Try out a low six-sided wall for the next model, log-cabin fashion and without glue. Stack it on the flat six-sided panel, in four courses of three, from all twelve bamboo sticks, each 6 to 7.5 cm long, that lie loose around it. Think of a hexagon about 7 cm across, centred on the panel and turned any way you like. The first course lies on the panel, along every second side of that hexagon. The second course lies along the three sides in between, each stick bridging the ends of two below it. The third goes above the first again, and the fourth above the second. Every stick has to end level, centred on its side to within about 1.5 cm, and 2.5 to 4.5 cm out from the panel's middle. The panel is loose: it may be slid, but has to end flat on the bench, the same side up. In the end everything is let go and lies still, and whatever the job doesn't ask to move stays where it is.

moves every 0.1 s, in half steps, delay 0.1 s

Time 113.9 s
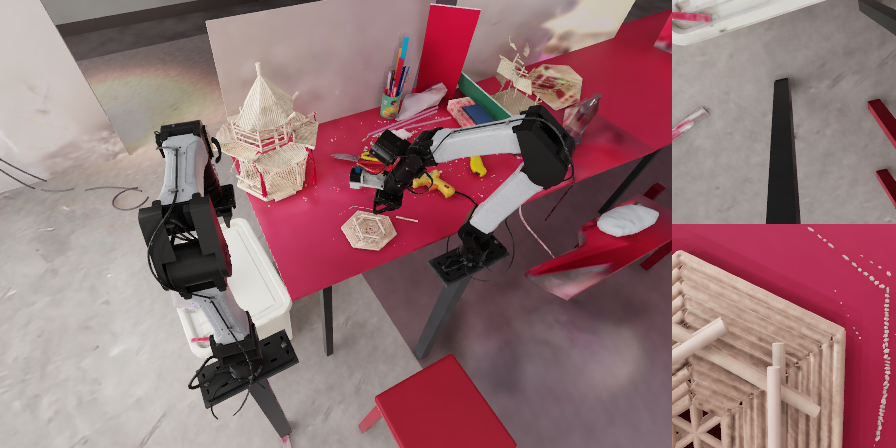C552 R528694418467594508524500597031 L431668381500600500597500524033

R601516505494500468500
R592522502494498471500
R588540496491498468500
R577548492491496468500
R568548494491496471500
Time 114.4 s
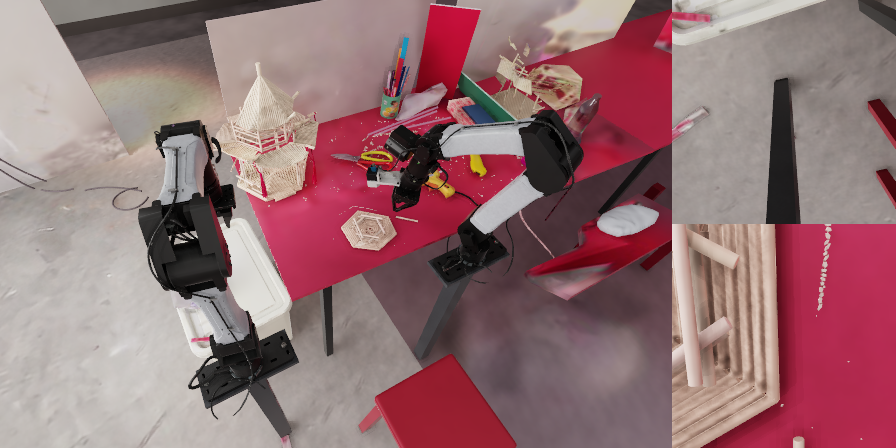C552 R542697420481598507528499596031 L431668381500600500597500524033

R549538493493496475500
R538536494493496475500
R529534491493498475500
R528536493490498475500
R524528495493500481500
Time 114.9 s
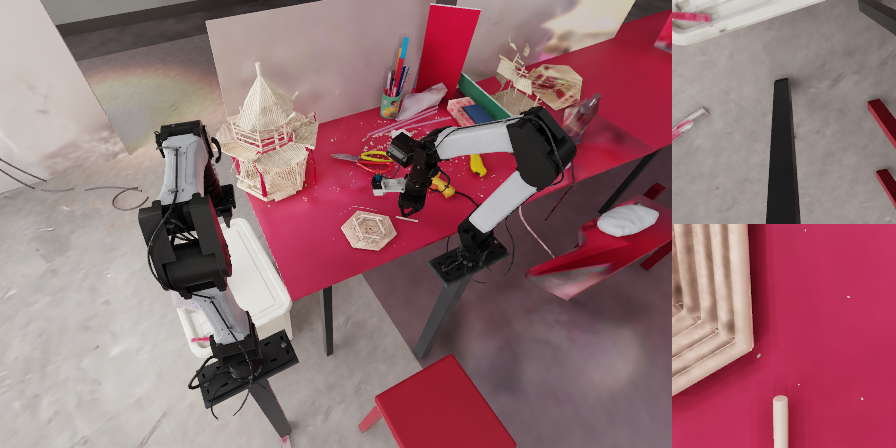C552 R548704420492600503527499596031 L431668381500600500597500524033

R518524495495500485500
R515522495498498487500
R514526494495500488500
R515526492495500488500
R514524494497500489500
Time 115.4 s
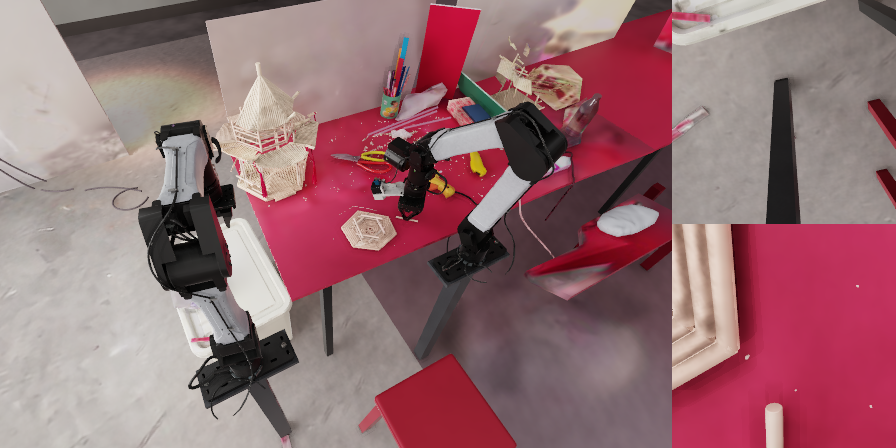C552 R549707421496600501528500596031 L431668381500600500597500524033

R512522492498500490500
R512518492497500492500
R512514492497500492500
R512510492497500492500
R514510491495500490500
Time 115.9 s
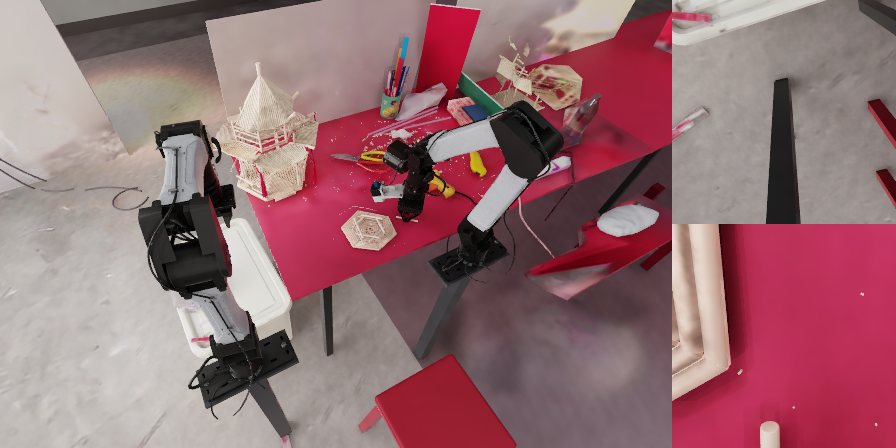C552 R549708421496600502528499596031 L431668381500600500597500524033

R514510491495500490500
R514510491495500490500
R512508489497500492500
R510504492497500494500
R508504491
